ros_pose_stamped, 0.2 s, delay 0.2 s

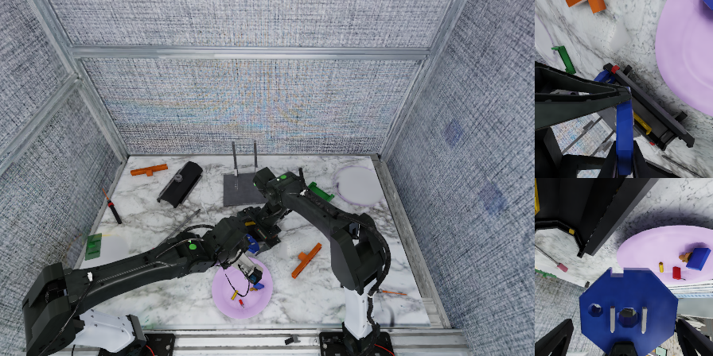R 259 -4 142, -28 54 -79, -72 -66 -19, 95. L 243 12 151, 53 -36 -76, -43 66 -61, 12. Camera -126 -51 887, 65 -1 -76, -1 -100 1
right_pose: {position: {x: 0.2591, y: -0.0036, z: 0.1419}, orientation: {x: -0.878, y: 0.353, z: 0.244, w: 0.209}}
right_gripper: {position: 0.0945}
left_pose: {position: {x: 0.2427, y: 0.0118, z: 0.1510}, orientation: {x: -0.308, y: 0.888, z: -0.275, w: 0.204}}
left_gripper: {position: 0.0116}

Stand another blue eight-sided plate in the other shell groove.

right_pose: {position: {x: 0.2754, y: -0.0502, z: 0.1772}, orientation: {x: -0.912, y: 0.251, z: 0.204, w: 0.254}}
right_gripper: {position: 0.0947}
left_pose: {position: {x: 0.2425, y: 0.0119, z: 0.1559}, orientation: {x: -0.308, y: 0.885, z: -0.282, w: 0.207}}
left_gripper: {position: 0.0000}
